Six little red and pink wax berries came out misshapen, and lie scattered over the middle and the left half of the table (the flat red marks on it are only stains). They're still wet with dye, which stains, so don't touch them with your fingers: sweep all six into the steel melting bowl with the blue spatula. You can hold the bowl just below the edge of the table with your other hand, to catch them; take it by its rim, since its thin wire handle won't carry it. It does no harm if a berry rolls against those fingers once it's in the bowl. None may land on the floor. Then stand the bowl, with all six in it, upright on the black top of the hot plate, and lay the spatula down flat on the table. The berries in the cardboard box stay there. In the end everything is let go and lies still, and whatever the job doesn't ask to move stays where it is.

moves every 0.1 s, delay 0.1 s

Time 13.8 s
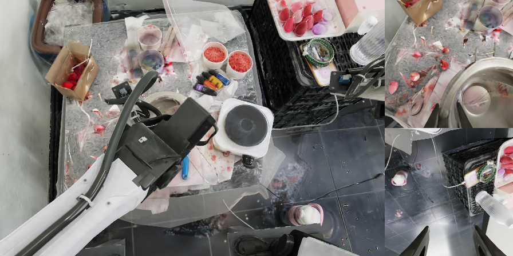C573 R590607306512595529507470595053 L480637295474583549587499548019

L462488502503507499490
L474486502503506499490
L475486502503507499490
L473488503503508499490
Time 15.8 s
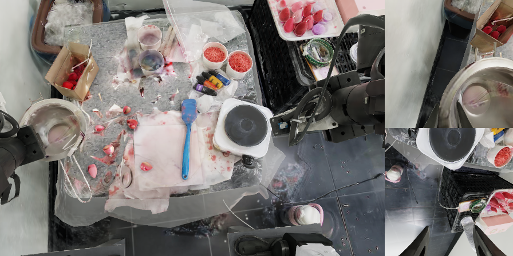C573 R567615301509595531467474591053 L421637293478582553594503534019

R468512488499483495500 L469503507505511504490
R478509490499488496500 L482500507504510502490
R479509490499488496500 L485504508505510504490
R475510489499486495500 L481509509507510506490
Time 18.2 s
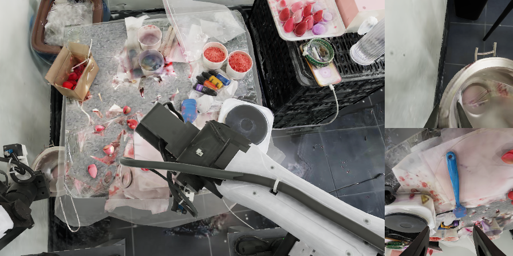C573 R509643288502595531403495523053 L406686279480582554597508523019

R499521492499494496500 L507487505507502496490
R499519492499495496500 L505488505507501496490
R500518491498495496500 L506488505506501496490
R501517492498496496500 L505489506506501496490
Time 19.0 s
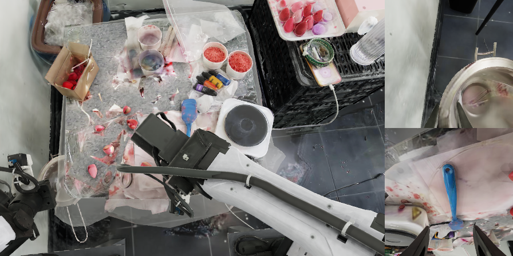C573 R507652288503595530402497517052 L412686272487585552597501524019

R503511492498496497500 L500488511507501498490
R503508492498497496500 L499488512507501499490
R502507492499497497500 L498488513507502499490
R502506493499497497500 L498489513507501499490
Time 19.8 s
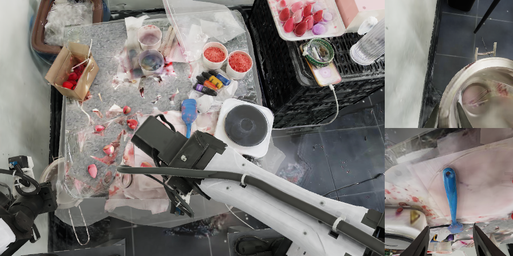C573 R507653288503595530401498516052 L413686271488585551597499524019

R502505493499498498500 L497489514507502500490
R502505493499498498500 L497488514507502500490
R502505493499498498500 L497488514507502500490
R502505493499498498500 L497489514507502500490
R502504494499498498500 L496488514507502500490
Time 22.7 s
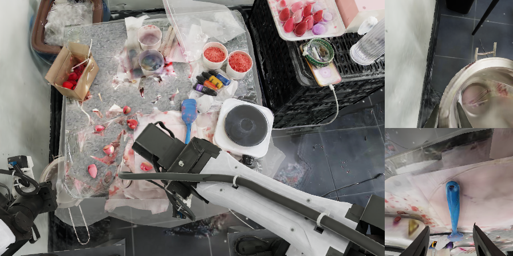C573 R507658286504596529401500513052 L413685272489584554597498523019

R501509503 L496493510504501500490
R501509503 L496493509504500501490
R501508503 L496494507
R501508503 L497496505
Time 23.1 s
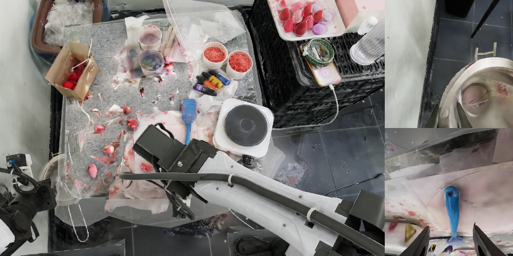C573 R507661286504596529401500512052 L413684274489582556597498522019

R501509503 L498497503
R502507503 L499497503
R502508503 L499497503
R501508503 L499498503
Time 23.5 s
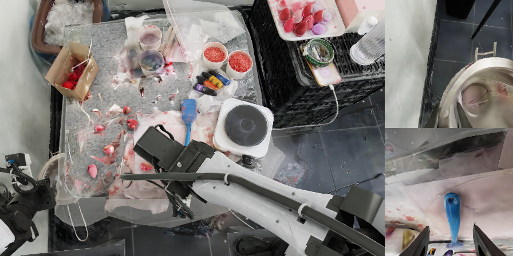C573 R507663286504596529401500512052 L413684274489582556597498522019

R502507503 L499497503
R502508503 L499498503
R501508503 L499498503
R502507503 L499498503
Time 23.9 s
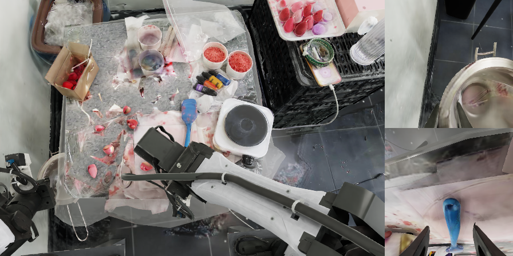C573 R507665286504595529401500512052 L413684274488582556597498522019

R502508502 L499498503
R501509503 L499498503
R502508503 L499498503
R503510502 L499498503
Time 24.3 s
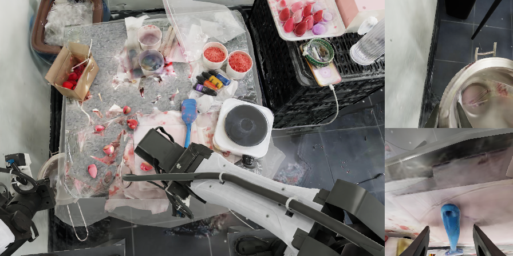C573 R506666287503595530401499512052 L413684274488582556597498523019

R500500500500500500500 L499498503
R500500500 L499498502
L499498502
L499498502
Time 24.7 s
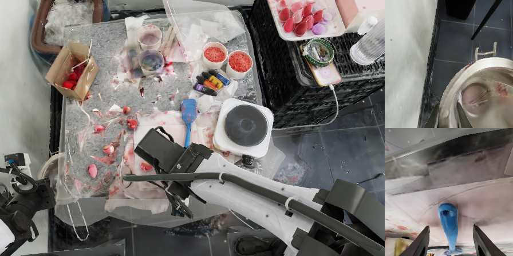C573 R506666287502595531401499512052 L413684274488582556597498523019

L499499502
L499499502
R500500502500501500460
R500500502500501500460
R500500501500500500468
R500500501500500501483
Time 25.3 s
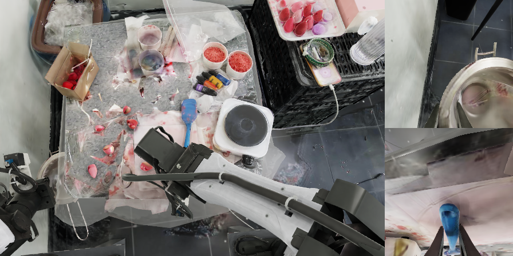C573 R506666287503595531401499512017 L412683275488582557597498523019

R500500501500500500484
R501500500500500500484
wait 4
R500486500
R499472500
R491456498497504505490
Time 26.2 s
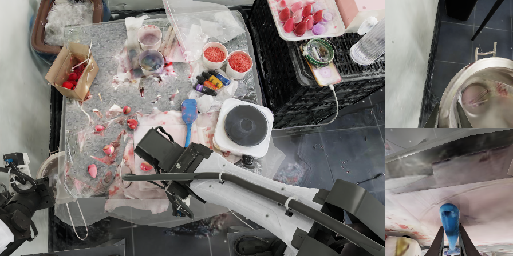C573 R507666286505595529401502511017 L412683275488581557597498523019

R479444500497507512490
R469446498494512519490
R467454493490515522490
R469463487487517522490
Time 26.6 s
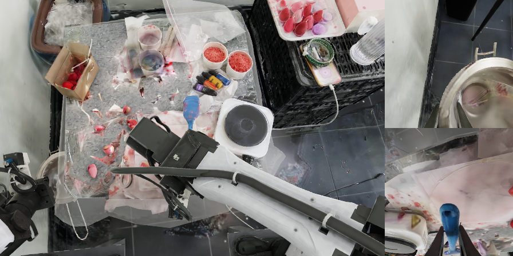C573 R505653285504597523401500517017 L412683275488581557597498523019

R471465486485518523490
R473463488485519523490
R474461490484519524490
R476461491484518524490
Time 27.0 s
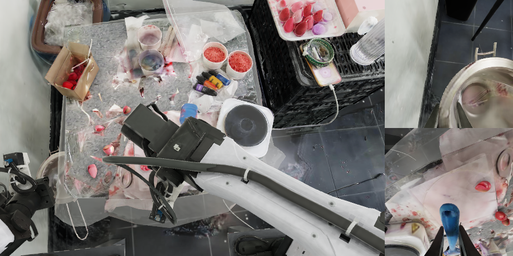C573 R499645280491599509406489533017 L412683275488581557597498523019

R478460492483518524490
R479460492483518523490
R480459493483518523490
R482459493483517523490
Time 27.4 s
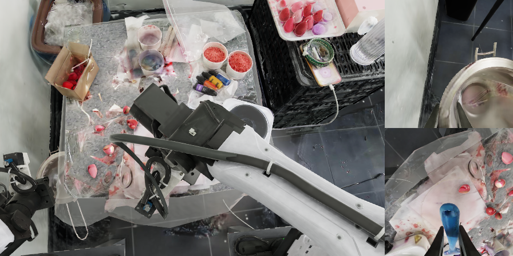C573 R496638279475597497417480551017 L412683275488581557597498523019

R485459494482517523490
R487459495482517523490
R488459496482517524490
R490460496482516524490
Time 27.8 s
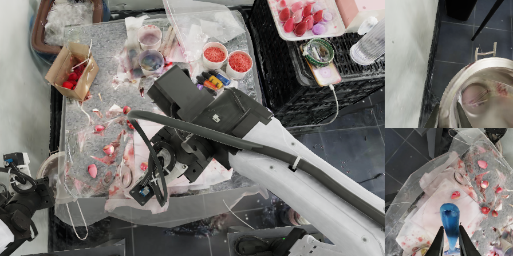C573 R494632278458590488431477569017 L412683275488581557597498523019

R493462495482516523490
R496467494481515522490
R498470493480515522490
R500471494480515522490
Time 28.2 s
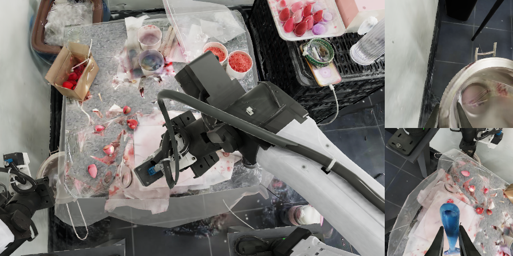C573 R494624279438577484451477584017 L412683275488581557597498523019

R502471494480514522490
R504472494480514522490
R506473494480514522490
R508475493479513522490
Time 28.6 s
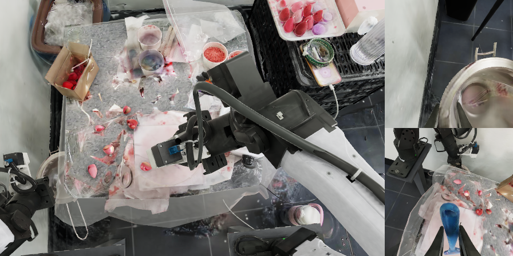C573 R496620279423562486470484594017 L412683275488581557597498523019

R509476493479513522490
R510478493479513522490
R511479492478512521490
R512483491477512521490
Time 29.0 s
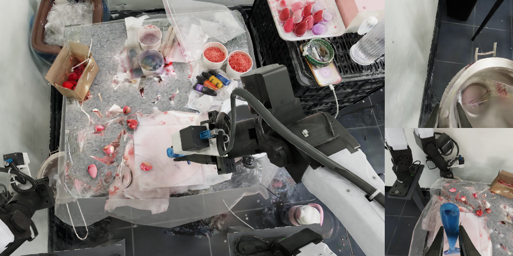C573 R501618280411544492489495599017 L412683275488581557597498523019

R512487492477511521490
R503500498480507516490
R495510504483503511490
R493511504485500507490
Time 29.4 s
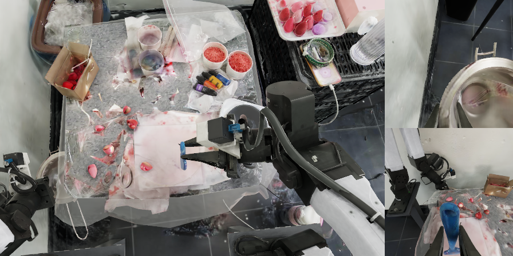C573 R502619282404528499500503600017 L412683275488581557597498523019

R491511506487499504490
R490506508492498503490
R489505508494498503490
R489502506496497503490
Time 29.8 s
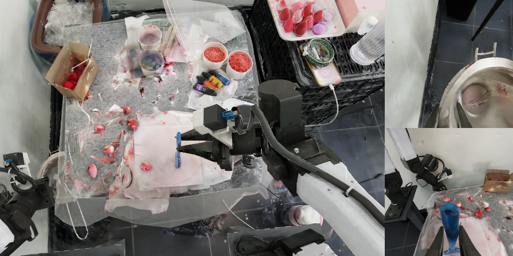C573 R500624286404527499502511599017 L412683275488581557597498523019

R488499502496497503490
R488498499497498502490
R488496498498498502490
R489498498497499501490
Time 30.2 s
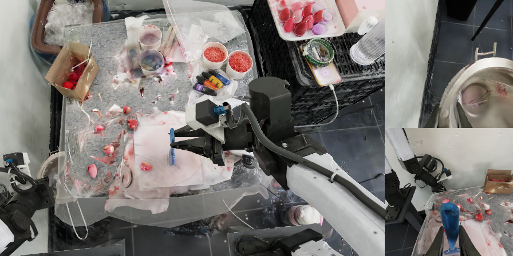C573 R497626288403525498501511599017 L412683275488581557597498523019

R490500498496499501490
R490500498496499501490
R492500497497499501490
R494500497497499501490
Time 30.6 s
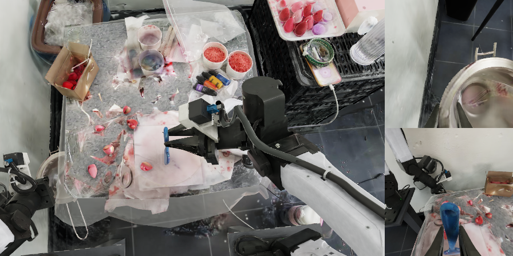C573 R494626289403525498501512599017 L412683275488581557597498523019

R496499497497499501490
R497498497497499501490
R497497496
R497497496
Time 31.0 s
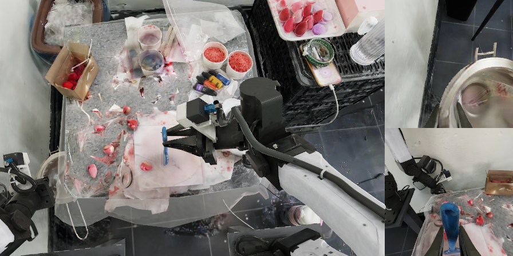C573 R494627289403525498501513599017 L412683275488581557597498523019

R497497496
R497497496
R497497496
R498497496
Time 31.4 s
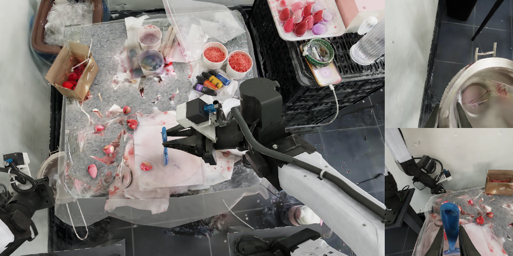C573 R494627289403525498502513599017 L412683275488581557597498523019

R498497497
R498496496
R498496496
R497496497
R497496497
R498496497
R498496496
R498496496
R497496497
R498496497
R498496496
R498496496
R497496497
R498496497
R498496496
R498496496
R491497496497499501490
R484498495494501500490
R481500492494501500490
R482502490493501499490
R482501492494501499490
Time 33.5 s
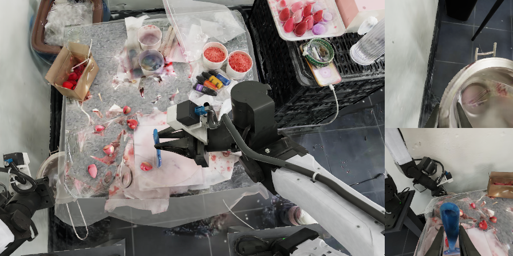C573 R489627287403525498501514599017 L412683275488581557597498523019

R480500495496501500490
R476499497497501500490
R472499498496501500490
R469497499497501501490
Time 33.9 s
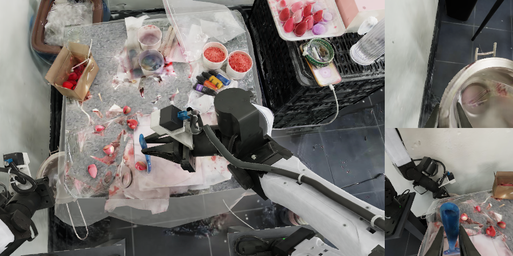C573 R483628285404526497502516599017 L412683275488581557597498523019

R467496500497501501490
R467497499496501500490
R466496498496501500490
R465497497497500500490
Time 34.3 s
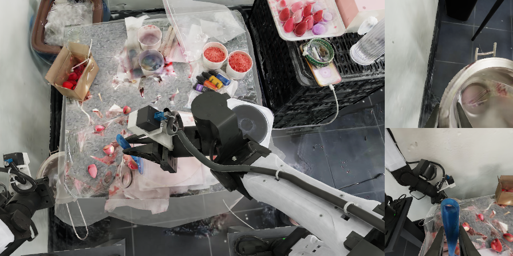C573 R473628285404527498503516599017 L412683275488581557597498523019

R465497497497500501490
R466497497497500501490
R467496497497500501490
R471495497497500501490
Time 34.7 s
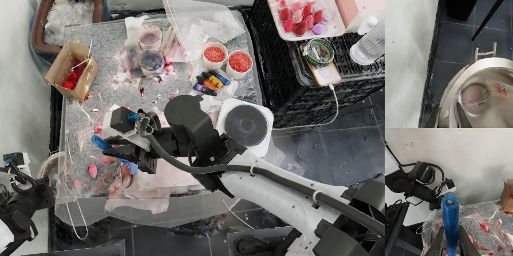C573 R464629285404527499503516599017 L412683275488581557597498523019

R473494497498499502490
R475492498
R475491497
R474491497
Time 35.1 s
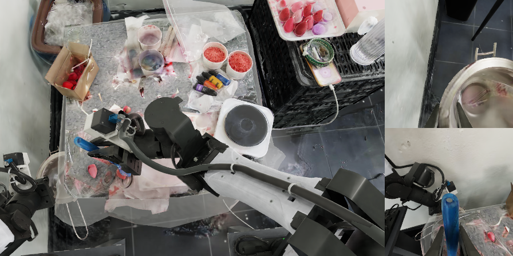C573 R457631284404528498503517599017 L412683275488581557597498523019

R473490497
R471490497
R469490497
R468491497499500503490
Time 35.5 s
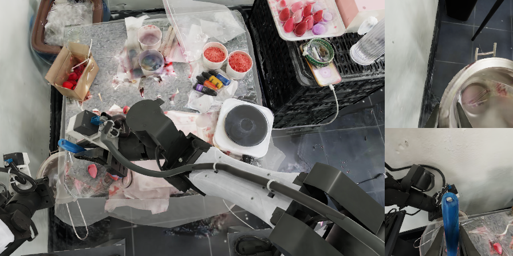C573 R449631283404529498503517599017 L412683275488581557597498523019

R469491497499500503490
R469491497499500503490
R469489498499501503490
R469488498499501503490
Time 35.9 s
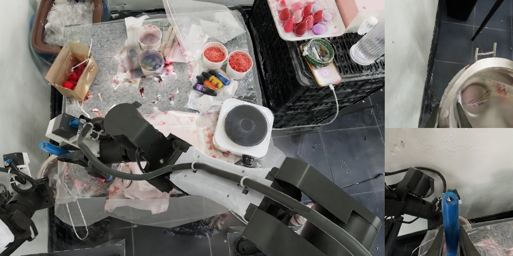C573 R441632282404529497502517598017 L412683275488581557597498523019

R470488498499501503490
R470489499
R470490499
R478490499
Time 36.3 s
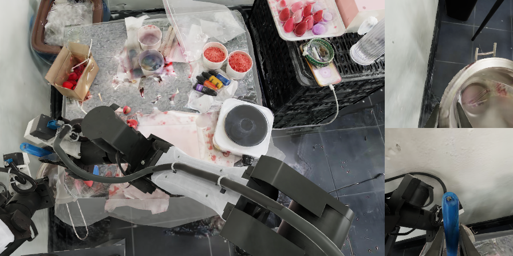C573 R434632282404529498503517598017 L412683275488581557597498523019

R486489499
R495476499
R499463499
R506450499500499504490
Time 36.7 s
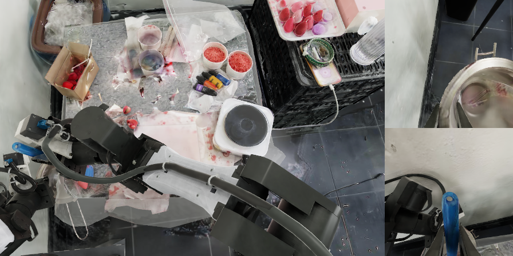C573 R432633281405532498504519598017 L412683275488581557597498523019

R510437499501499506490
R510429500503499509490
R506438501503499510490
R510453503503499509490
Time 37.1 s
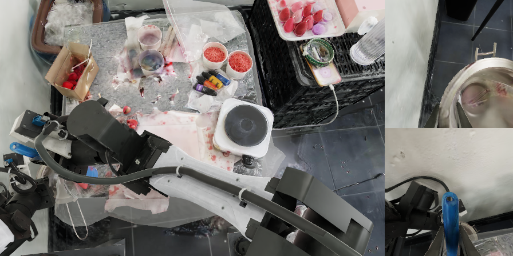C573 R435624280406533498505519598017 L412683275488581557597498523019

R515467503502498507490
R519473502501498506490
R519477500501498505490
R516479498501498504490
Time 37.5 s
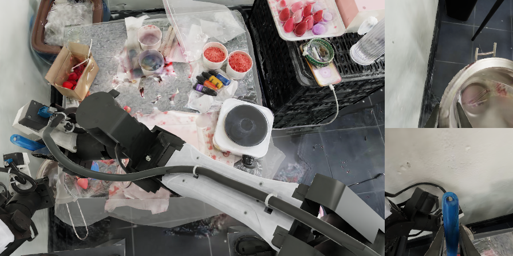C573 R439619282405530499505519598017 L412683275488581557597498523019

R513479497501497504490
R513480498501497504490
R512480498501498505490
R513481498501498505490
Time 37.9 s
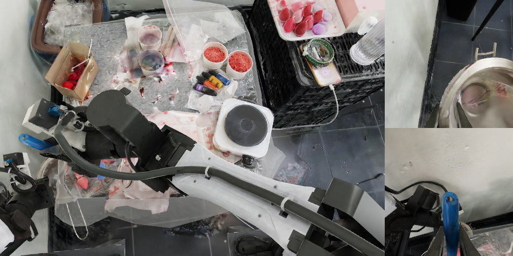C573 R442618282405530499505519598017 L412683275488581557597498523019

R511481498502498505490
R508479498502498505490
R505479498502498505490
R503479498502498505490
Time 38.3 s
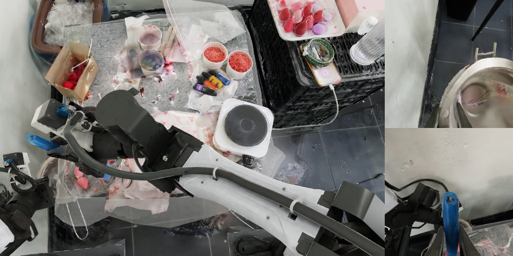C573 R445619282405531499505520598017 L412683275488581557597498523019

R503480498502498505490
R503480498502498505490
R503481498502498505490
R503481498502498505490
R503481498502498505490
R503480498502498505490
R503480498502498505490
R503483499502498504490
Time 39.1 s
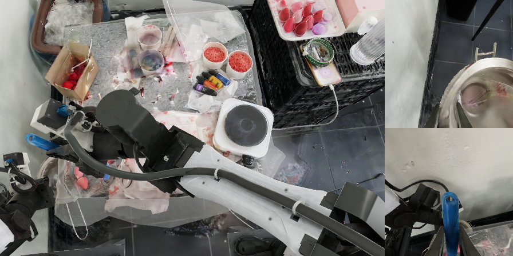C573 R445617281404529498504519598017 L412683275488581557597498523019

R502486499501498503490
R502487500501499503490
R502487500501499503490
R502487500501499503490
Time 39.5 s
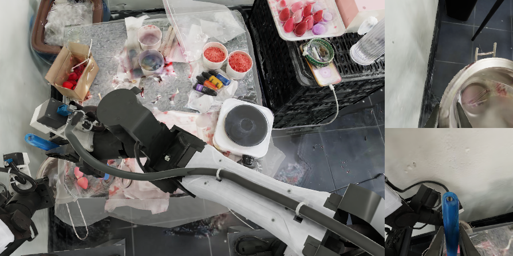C573 R445617281404529498504519598017 L412683275488581557597498523019

R502487500501499503490
R502487500501499503490
R502487500501499503490
R501489499501499503490
R500492499
R499496500
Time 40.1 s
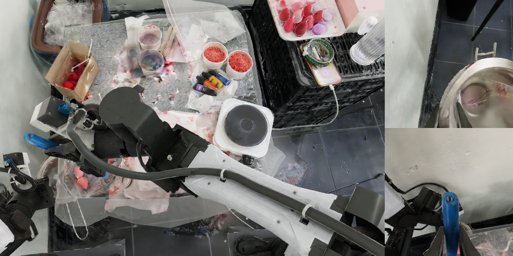C573 R446614281404527497503518598017 L412683275488581557597498523019

R500497500
R499497500
R499497501
R499497501
R486499507500501506490
R473501513500502511490
R463513517497502512490
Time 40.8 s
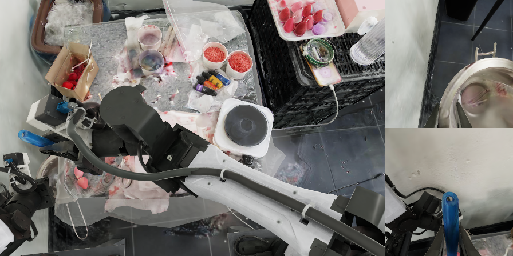C573 R444610283402520498501514599017 L412683275488581557597498523019

R457526518494503510490
R462522516493503508490
R461518514494503509490
R458515514495503512490
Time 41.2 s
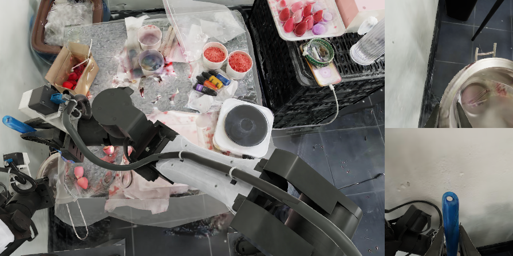C573 R433614289400505500500513599017 L412683275488581557597498523019

R464517511495503508490
R476530507493503502490
R485532503494502501490
R488533502496502501490
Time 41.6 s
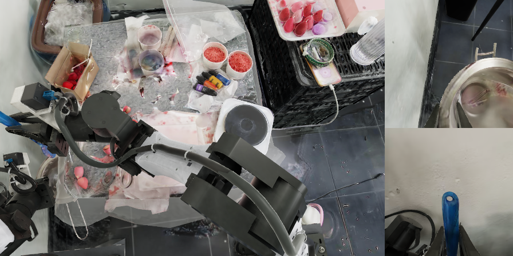C573 R425618293400493501500514599017 L412683275488581557597498523019

R490539501496502499490
R492540500496502497490
R494539499496501496490
R499531499496501493490
